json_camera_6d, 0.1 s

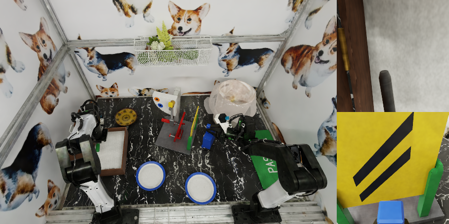R 208 85 890, -83 -19 52, 49 -67 55, 17. L -367 155 911, -20 56 80, 98 8 18, 9. Camera 894, -1 -63 -77
{"right": {"position": [0.208, 0.085, 0.890], "rotation": [-0.245, -0.719, -0.651, 0.494, -0.670, 0.554], "gripper": 0.017}, "left": {"position": [-0.367, 0.155, 0.911], "rotation": [-0.033, -0.823, 0.566, 0.980, 0.085, 0.180], "gripper": 0.009}}

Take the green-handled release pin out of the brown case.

{"right": {"position": [0.216, 0.097, 0.895], "rotation": [-0.190, -0.692, -0.696, 0.473, -0.686, 0.553], "gripper": 0.014}, "left": {"position": [-0.365, 0.144, 0.903], "rotation": [-0.032, -0.840, 0.542, 0.978, 0.086, 0.191], "gripper": 0.000}}
